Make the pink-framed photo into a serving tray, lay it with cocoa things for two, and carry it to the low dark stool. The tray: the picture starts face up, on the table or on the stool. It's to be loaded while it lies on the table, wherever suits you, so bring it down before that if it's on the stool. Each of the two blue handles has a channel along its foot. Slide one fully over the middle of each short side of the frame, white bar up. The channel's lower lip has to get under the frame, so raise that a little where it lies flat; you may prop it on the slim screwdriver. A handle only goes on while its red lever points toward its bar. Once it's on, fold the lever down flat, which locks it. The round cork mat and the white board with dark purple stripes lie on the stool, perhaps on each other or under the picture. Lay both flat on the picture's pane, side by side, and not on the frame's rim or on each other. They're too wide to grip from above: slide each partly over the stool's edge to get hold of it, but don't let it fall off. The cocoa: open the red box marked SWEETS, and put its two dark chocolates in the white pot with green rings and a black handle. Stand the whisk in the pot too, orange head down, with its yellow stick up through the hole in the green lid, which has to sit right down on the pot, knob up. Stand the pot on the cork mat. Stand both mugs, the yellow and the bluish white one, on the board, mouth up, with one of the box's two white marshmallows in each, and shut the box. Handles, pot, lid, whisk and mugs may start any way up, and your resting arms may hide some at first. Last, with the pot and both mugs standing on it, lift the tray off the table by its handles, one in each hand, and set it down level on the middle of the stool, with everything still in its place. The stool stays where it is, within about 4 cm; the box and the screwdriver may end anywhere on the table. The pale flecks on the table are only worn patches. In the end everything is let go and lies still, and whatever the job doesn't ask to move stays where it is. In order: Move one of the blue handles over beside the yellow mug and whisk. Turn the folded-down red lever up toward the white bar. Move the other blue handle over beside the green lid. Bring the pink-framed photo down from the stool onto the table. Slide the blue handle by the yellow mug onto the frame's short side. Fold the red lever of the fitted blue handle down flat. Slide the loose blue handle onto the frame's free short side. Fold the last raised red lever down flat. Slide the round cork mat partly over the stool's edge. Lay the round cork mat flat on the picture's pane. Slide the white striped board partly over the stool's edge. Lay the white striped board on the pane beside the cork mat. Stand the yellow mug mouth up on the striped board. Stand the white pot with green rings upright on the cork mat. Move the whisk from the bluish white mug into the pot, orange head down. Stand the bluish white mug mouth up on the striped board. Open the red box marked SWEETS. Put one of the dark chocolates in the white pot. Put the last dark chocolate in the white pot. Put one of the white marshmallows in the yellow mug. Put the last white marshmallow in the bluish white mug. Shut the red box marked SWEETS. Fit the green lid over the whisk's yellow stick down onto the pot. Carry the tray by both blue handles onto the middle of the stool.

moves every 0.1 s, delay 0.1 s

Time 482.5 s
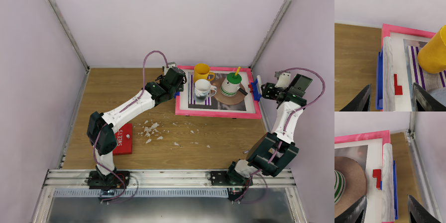C560 R622677382495552585598519493036 L511673399524557579596473491036

R496491495 L496495493
R497493497 L496497494
R498491498502498499500 L497498494
R498490498503498499500 L497498495
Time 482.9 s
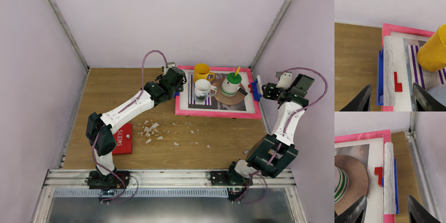C560 R621676381495553584598520493036 L510672398524557579596473491036

R499490499503498499500 L497498495
R499490499503498499500 L497498495
R499491499 L498499496
R499495500 L499502498
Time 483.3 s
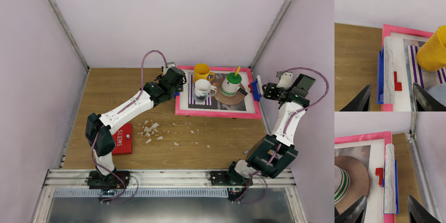C560 R621674381494552585598519495036 L510670397523556579596473491036

L499505499
L500506500
L500506500
L500506500
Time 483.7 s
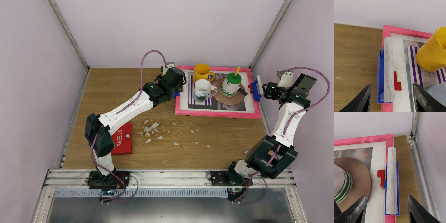C560 R621673381493551586598519496036 L510670396523556579596473492036

L500505500
L501504501
hold
hold
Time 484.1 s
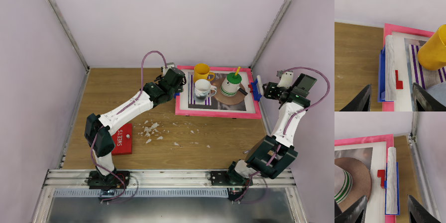C560 R621673381493551586598519496036 L509671396523557579596473492036

hold
hold
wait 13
L500498500
L500498500
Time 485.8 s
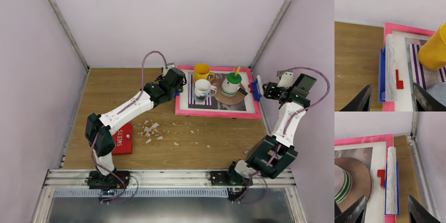C560 R621674381493551586598519496036 L510672396522557579596474492036

L500498500
